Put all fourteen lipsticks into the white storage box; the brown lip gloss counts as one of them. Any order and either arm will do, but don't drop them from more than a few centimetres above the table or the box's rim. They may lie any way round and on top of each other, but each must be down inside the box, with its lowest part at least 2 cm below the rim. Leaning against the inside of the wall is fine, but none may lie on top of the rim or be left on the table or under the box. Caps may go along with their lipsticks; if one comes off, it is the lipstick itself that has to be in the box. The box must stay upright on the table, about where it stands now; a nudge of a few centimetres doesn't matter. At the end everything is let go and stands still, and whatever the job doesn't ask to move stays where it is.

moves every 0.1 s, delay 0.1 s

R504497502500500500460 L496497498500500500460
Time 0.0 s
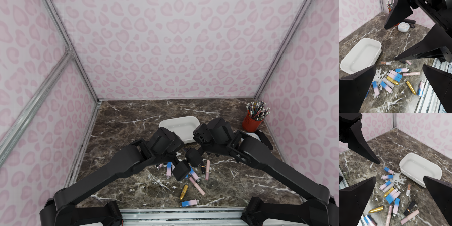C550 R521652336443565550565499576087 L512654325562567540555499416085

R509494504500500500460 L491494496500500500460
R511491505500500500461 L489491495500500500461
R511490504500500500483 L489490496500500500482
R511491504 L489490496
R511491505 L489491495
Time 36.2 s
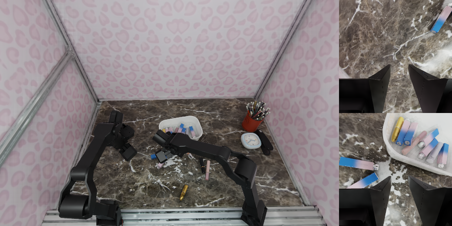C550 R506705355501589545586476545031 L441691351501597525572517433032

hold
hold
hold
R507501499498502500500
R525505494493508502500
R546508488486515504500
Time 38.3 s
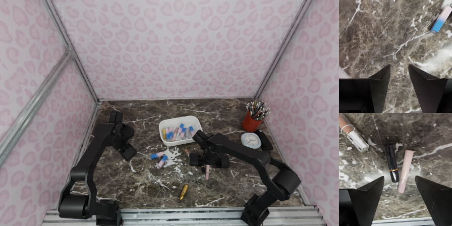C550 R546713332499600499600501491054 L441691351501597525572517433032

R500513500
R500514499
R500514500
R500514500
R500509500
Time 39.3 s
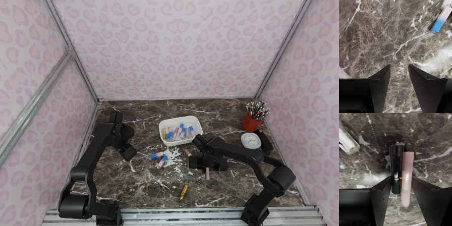C550 R546718333499600500600501491031 L441691351501597525572517433032

R500486500500500500470
R500486500
R500485500
R500485500
R500485500
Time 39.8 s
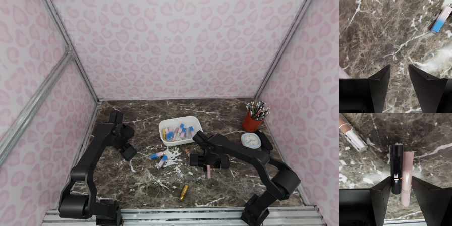C550 R547711332499600499600501491031 L441691351501597525572517433032

R500492500
R500497500
hold
hold
R497499505501501501490
R489495517503506503490
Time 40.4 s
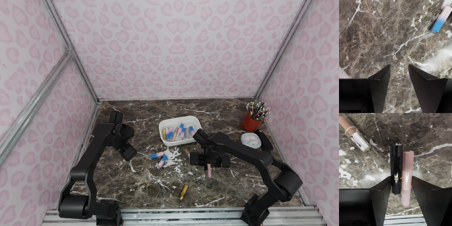C550 R547709333499600500600501491031 L441691351501597525572517433032

R477490535506513506490
R467486550509519509490
R462483561510523511490
R460482567511525513490
R460481569511526515490
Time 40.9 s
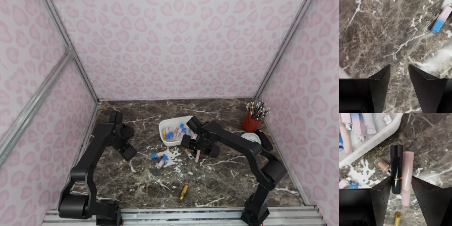C550 R533704354489598514592516465031 L441691351501597525572517433032

R462481568510525516490
R467482562508523516490
R474484553507520515490
R481488539505515512490
R488494524503509507490
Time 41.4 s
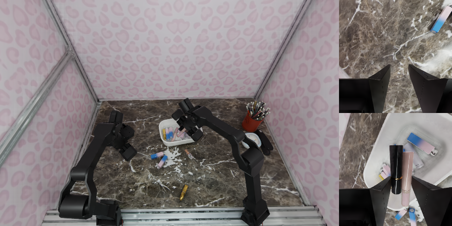C550 R516696387474589537562545436031 L441691351501597525572517433032

R495498509501503503490
R499500502
hold
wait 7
R500506500
R499512500
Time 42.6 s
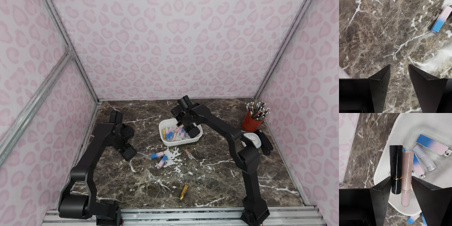C550 R515696389473588539559547435031 L441691351501597525572517433032

R500515500
R500514500
R500514500
R500509500500500500519
R500504500500500500519
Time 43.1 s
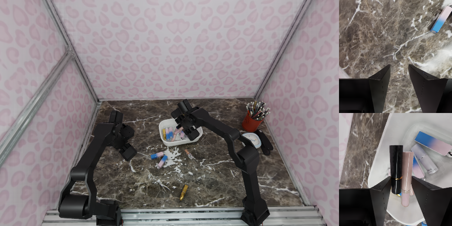C550 R515702389473588539559547435031 L441691351501597525572517433032

R501495499500500500519
R501488499
R500485500
R500486500500500500480
R501486499499500500480
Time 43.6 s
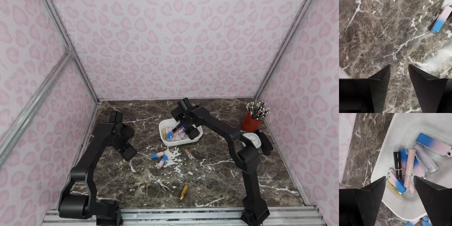C550 R515697389473588539559547435037 L441691351501597525572517433032

R501486499499500500494
R500485499500500500508
R500486500
R501486499
R501491500
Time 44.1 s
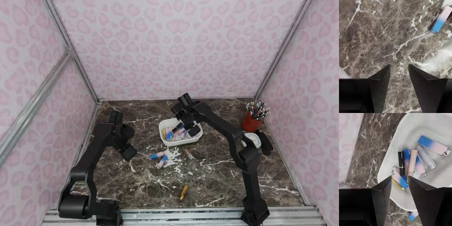C550 R515690389473588539559547435029 L441691351501597525572517433032

R500497500
hold
hold
hold
R492507490497498498500
R472520466492493496500
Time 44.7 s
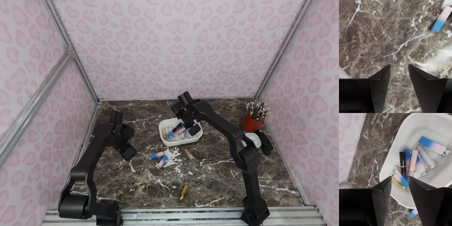C550 R514690389473589538560546435029 L441691351501597525572517433032

R452535435487487492500
R445544411484483488500
R453544404484483485500
R468536414487486486500
R483522443492491490500
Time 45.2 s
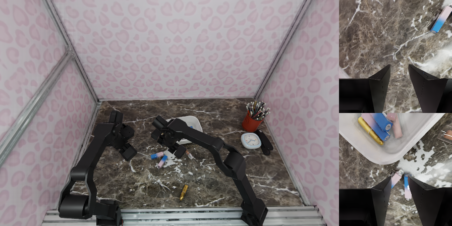C550 R492708348486599509582517446029 L441691351501597525572517433032

R495509477497496496500
R500502497
hold
hold
hold
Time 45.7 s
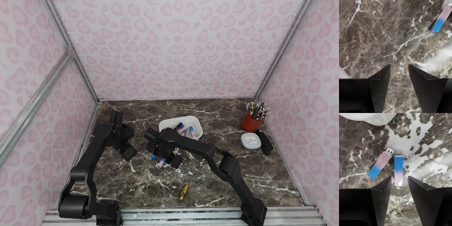C550 R490710343489599506584513447029 L441691351501597525572517433032

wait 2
R499506500
R498512500
R498514501
R498514501
R499513501
R499514501
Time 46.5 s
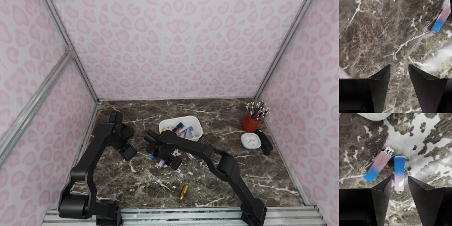C550 R490716343489599506584513448029 L441691351501597525572517433032

R499514501
R499509501500500500471
R499505501499500500471
R500496500500500500483
R501489499500500500485
